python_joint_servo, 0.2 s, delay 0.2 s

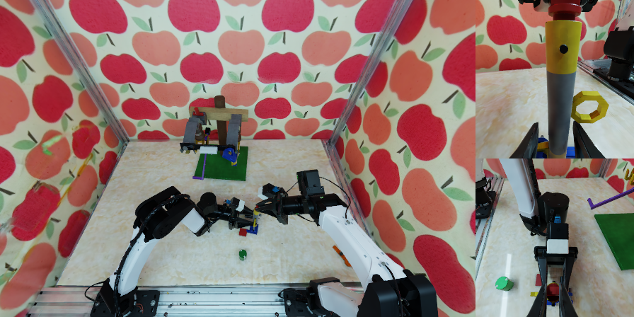R joints 8 72 48 -36 -55 -57, 247 -130 180, 18 85 -49, 98 -19 4, 13. L joints -42 138 57 81 60 0, 257 -113 68, -19 -98 0, -98 19 -2, 37. Camera -59 -56 798, 65 0 -76, 0 -100 0
right.servo_j([0.143, 1.248, 0.832, -0.630, -0.967, -0.991])
right.gripper.move(0.013)
left.servo_j([-0.730, 2.405, 0.993, 1.419, 1.042, 0.003])
left.gripper.move(0.037)

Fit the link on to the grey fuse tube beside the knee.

right.servo_j([0.150, 1.269, 0.835, -0.634, -0.962, -0.992])
right.gripper.move(0.000)
